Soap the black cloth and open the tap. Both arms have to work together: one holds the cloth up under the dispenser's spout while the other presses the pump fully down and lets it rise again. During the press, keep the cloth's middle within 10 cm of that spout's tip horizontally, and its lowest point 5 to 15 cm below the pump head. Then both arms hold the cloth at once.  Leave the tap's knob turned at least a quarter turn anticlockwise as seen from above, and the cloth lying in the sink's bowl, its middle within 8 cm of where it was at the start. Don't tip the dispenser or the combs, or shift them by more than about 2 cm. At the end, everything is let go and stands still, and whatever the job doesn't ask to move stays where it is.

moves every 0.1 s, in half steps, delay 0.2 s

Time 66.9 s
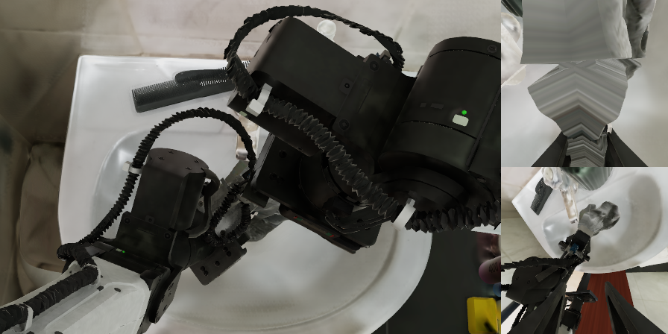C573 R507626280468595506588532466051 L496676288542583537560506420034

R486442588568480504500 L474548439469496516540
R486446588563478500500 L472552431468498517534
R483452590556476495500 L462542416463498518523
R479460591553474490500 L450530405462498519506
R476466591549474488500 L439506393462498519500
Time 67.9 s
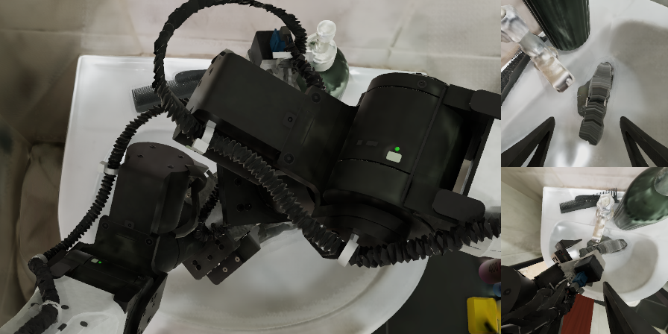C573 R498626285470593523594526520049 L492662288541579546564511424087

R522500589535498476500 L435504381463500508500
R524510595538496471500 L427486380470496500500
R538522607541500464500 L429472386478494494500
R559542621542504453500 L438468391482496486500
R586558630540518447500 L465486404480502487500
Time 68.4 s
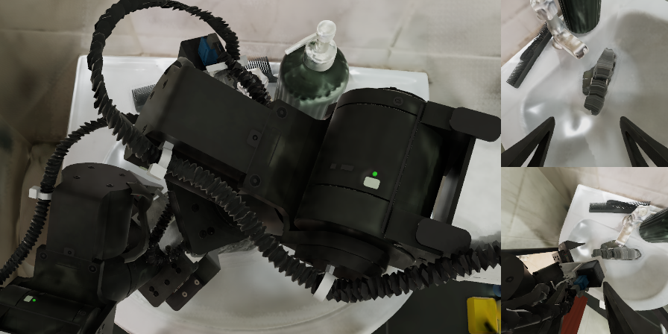C573 R488620281459589520586530540049 L481656282536581547569511429087

R613574643538530441500 L490504417478508487500
R634584650536540438500 L513514428478514487500
R637586655534544436500 L516514432478514487500
R637584655534546436500 L515514434478514487500
R637584655534546436500 L515514434478514487500
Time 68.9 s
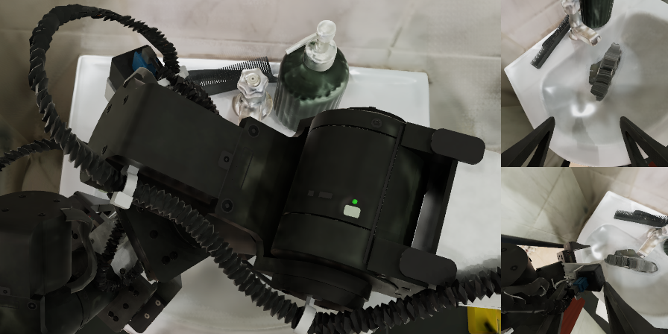C573 R480616277450585517577535553050 L473651277533580550574511433087

R637584655536546438500 L515512434479514489500
R639584653536546438500 L516512435480514487500
R639584653536546438500 L516512435480514487500
R639584653536546438500 L516512435480514487500
R639584653536546438500 L514512436480514487500
R639582653536546438500 L514512436480514487500
R640584655536546438500 L514512436480514487500
R500500500500500500500 L500500500500500500500
hold
R506502511 L500502500
R510500520503506498500 L500504497
R510500520503506498500 L500504497
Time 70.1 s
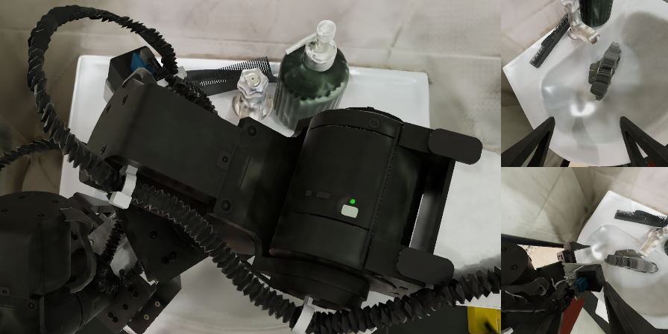C573 R479616277450585517577535553050 L473651277534580550574511433087

R509500518503506498500 L499504496
R509500518503506498500 L498504494
R509500518 L500504493
R513492518 L500504493
R518484517 L500504493
R526466515 L500504493
R535450513 L500504493
R544434512 L500506490
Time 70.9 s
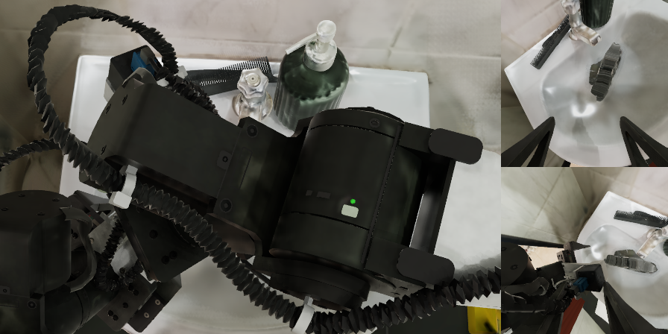C573 R480616277450585517577534553050 L473651278534579551573512433087

R549420515504506499500 L500512483492498499500
R542410529509510506500 L496520475486498501500
R528398544516512515500 L494526469482500503500
R520408550518512517500 L496528468482500503500
R514412552519514518500 L494528469482500503500
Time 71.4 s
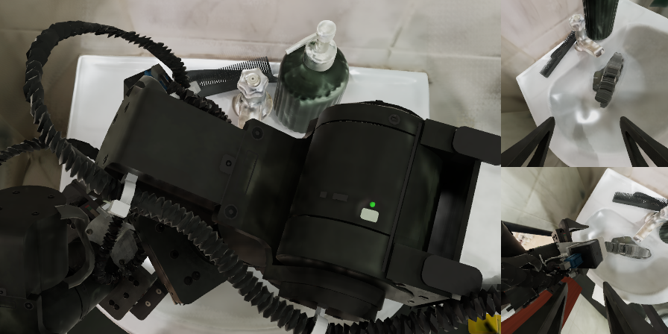C573 R486614271459591508578531554049 L474648281535575556574515434087

R508412554521514521500 L495526471482500503500
R505416556521514521500 L497524472484500502500
R505418556521514521500 L496518478488500501500
R503418558521514521500 L496514485493500500500
R503424550519512521500 L498508491
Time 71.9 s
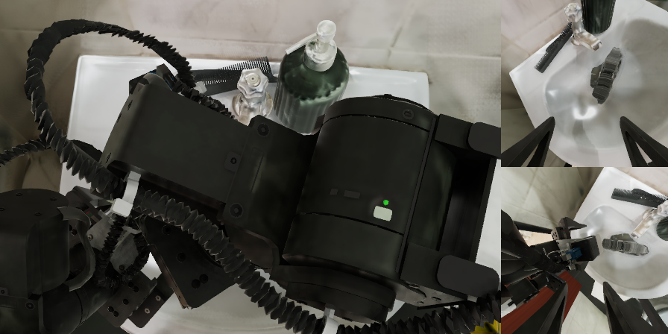C573 R487613271460591507579530554049 L473650279534578552574512434087

R504442545518512517500 L501506494
R501472534514508509500
R491496522508504504500
R488508511
R489510506 L502496503
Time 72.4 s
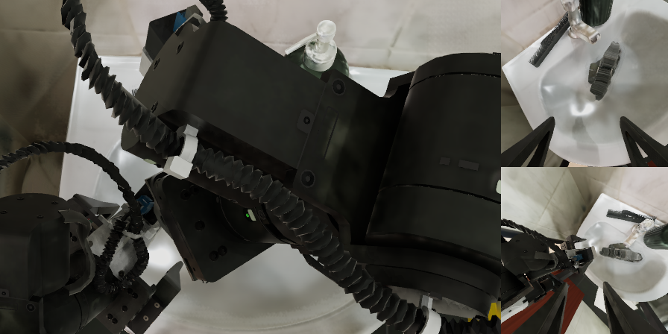C573 R489602276452586516578534553049 L473652277534580550574510433087

R491512504 L502496503
R494514502 L501496504
R496514501 L501498504
R496516501 L501496504
R497516500 L500498503
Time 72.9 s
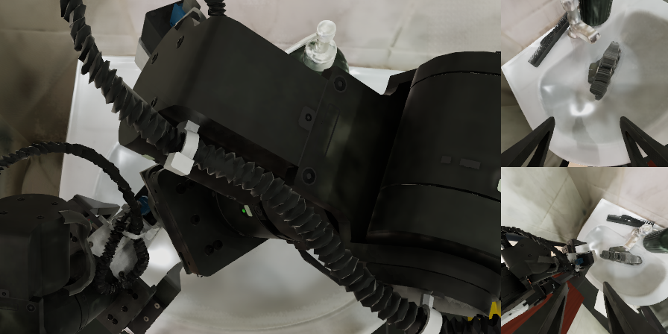C573 R488601277450585518578534553049 L473652277534580550574510433087

R497514500 L500498503
R499512498 L500498503
R499506498 L500498503
L500498503
L500498503
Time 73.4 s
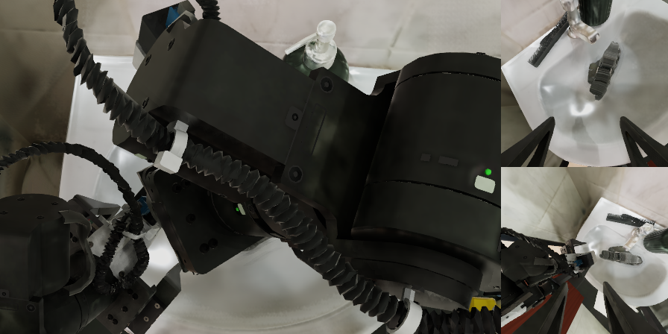C573 R487603277452586517578533553049 L473652277534580550574510433087

L500498503
L500498503
L500498503
L496496498
L490494493502496499500
L476490478499490496500
L465488464497486492500
L452488443493482490500
L447494427488478487500
L466504435484486489500
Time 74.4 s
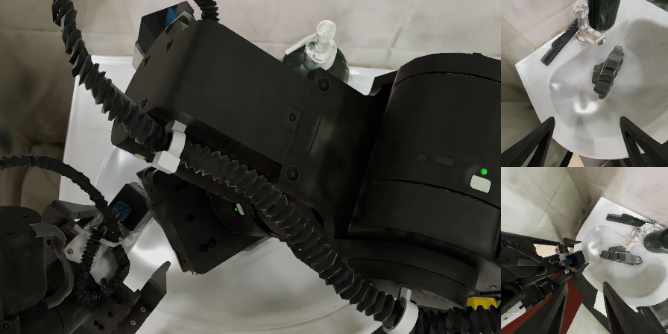C573 R487603277452586517578533553049 L469648276533576556578511438087

R502504503503500498500 L474510437482490489500
R505508506504500495500 L476514438482490489500
R507520520509496488500 L475514441483490490500
R511532532514494482500 L486512448484496492500
R520546550524492472500 L501516459485502494500
